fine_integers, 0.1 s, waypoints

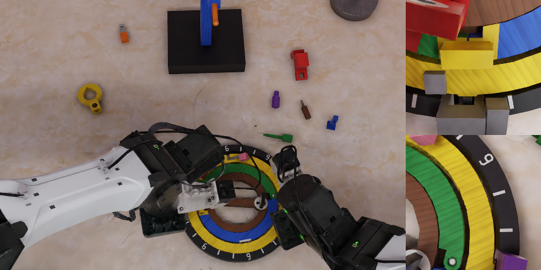R 208 -146 30, 53 22 -82, 40 -92 2, 0. L 188 63 32, 0 0 -100, -98 -18 0, 29. Camera -6 -1 845, 39 0 -92, 0 -100 0
20786,-14552,3005,-28325,-6019,-8996,0,18760,6310,3173,24085,-20166,-31,2926

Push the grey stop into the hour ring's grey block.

20202,-14712,2343,-28423,-6158,-8560,0,18408,6389,3125,23921,-20205,-301,1768
